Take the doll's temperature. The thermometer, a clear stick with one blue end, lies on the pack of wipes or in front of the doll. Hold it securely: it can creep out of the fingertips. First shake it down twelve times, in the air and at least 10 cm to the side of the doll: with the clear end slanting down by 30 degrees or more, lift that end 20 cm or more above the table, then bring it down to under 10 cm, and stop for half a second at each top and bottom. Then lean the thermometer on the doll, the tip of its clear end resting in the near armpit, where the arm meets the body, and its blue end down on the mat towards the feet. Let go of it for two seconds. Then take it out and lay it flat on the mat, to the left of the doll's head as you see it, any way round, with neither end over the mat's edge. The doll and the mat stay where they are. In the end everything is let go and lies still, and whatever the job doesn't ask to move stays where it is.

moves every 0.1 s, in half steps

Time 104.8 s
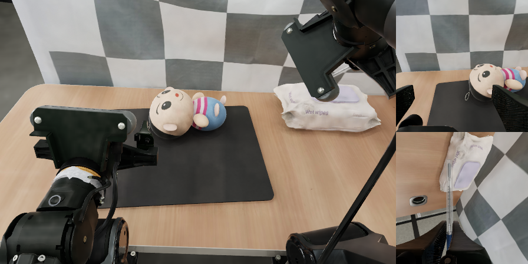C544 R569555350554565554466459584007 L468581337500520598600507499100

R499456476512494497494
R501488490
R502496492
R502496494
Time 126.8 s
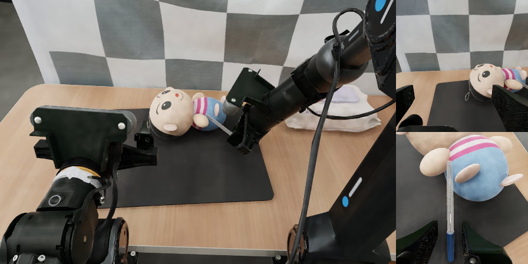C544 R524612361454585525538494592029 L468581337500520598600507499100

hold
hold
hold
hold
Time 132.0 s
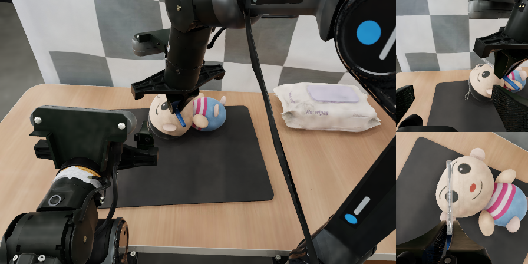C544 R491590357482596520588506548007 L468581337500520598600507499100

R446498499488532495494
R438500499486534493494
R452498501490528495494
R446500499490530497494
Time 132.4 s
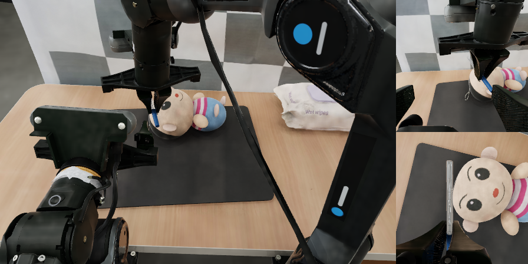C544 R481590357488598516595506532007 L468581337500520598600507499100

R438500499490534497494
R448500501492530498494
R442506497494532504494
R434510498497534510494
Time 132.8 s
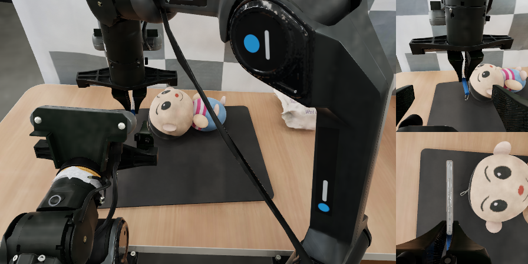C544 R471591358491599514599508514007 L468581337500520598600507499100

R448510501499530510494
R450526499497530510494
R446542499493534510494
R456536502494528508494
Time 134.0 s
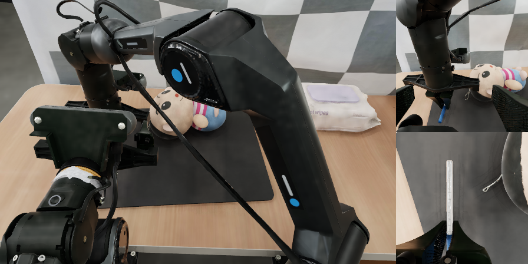C544 R459612358498600505599503486007 L468581337500520598600507499100

R498518496496500496494
R498510496
R498508496496500498494
R500510494
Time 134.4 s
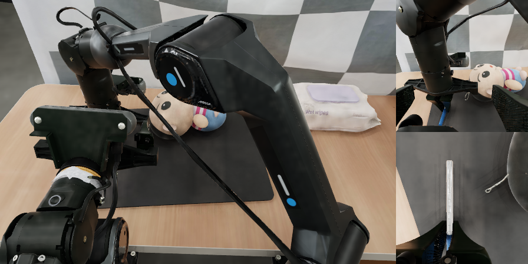C544 R459615358499600503599501485007 L468581337500520598600507499100

R500514494496500496494
R500516494
R500510494
R500502496
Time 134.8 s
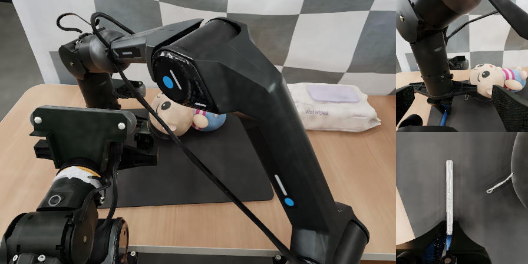C544 R459617357501600502599500485007 L468581337500520598600507499100

R498500496
R498500496
R500500496
R500500494
R500500494
R500500496
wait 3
R500500498498500500520
R502500498498500498520
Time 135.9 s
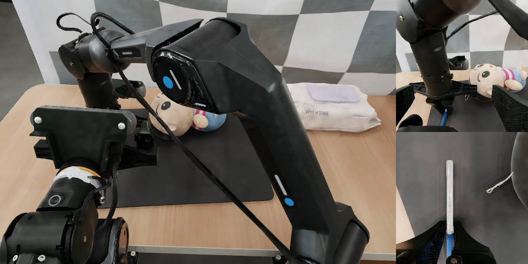C544 R459617357501600502599499485018 L468581337500520598600507499100

R500500498498500500513
hold
hold
hold
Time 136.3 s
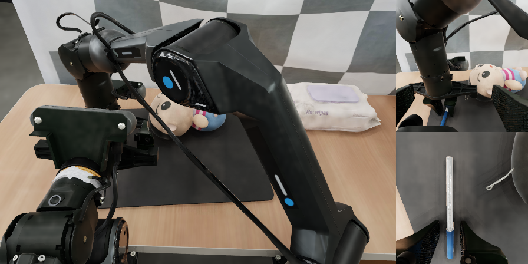C544 R459617356501600501599499485025 L468581337500520598600507499100

R498468502506500506500
R498436502509500510500
R498400498517498521515
R498378494524498529515
R498384492524498531517
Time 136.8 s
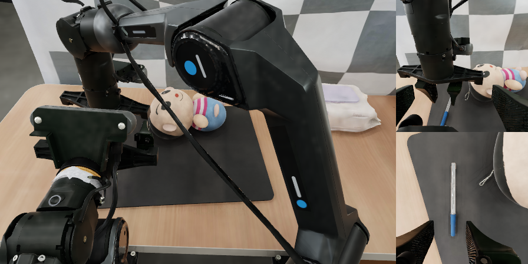C544 R459603355491599508599510486042 L468581337500520598600507499100

R492398492524498529511
R492436496517500519505
R494468500511500511500
R496488504506500506500
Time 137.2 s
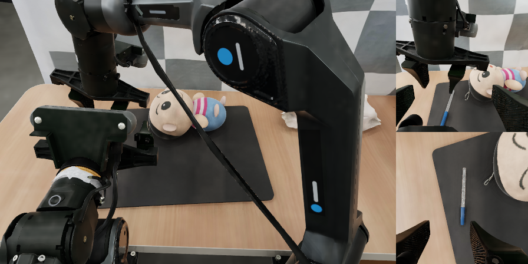C544 R458593354482597515597520487049 L468581337500520598600507499100

R498492504
R498492506
R498490506504500504500
R498492506
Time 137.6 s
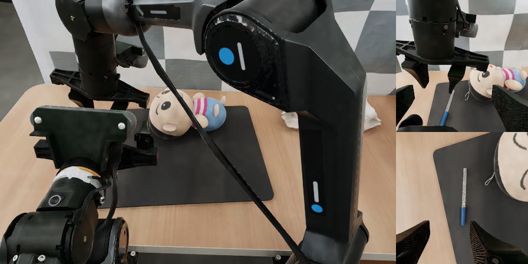C544 R458593354481597516597521487049 L468581337500520598600507499100

R500494504
R502496504
hold
hold
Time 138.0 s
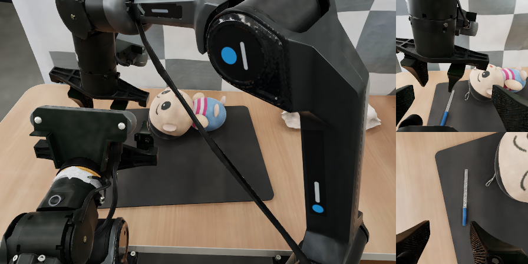C544 R458592355480597516597522488049 L468581337500520598600507499100

hold
hold
hold
hold
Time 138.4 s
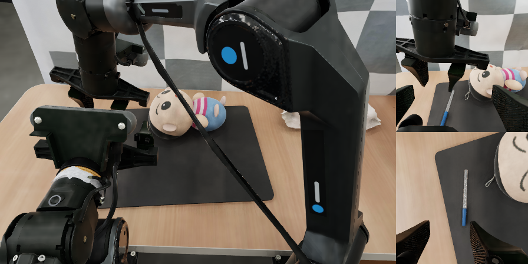C544 R458592355481597516597522488049 L468581337500520598600507499100

hold
hold
hold
hold
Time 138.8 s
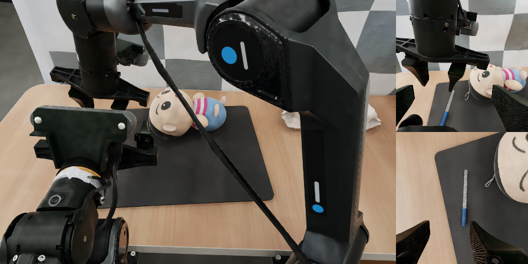C544 R458592355481597517597522488049 L468581337500520598600507499100

hold
hold
hold
hold
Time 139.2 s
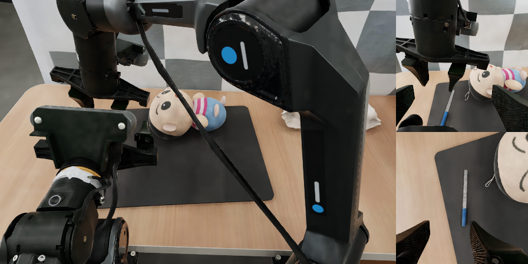C544 R458592355481597517597522487049 L468581337500520598600507499100

done
